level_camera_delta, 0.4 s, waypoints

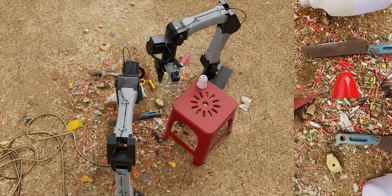R 78 1260 881, -11 91 -39, -94 -22 -25, 46. L -75 1237 763, -7 95 30, 98 2 18, 22. Camera 1452, 0 85 53, 100 0 0

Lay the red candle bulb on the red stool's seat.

R465597512526463481499 L641412475520561498494
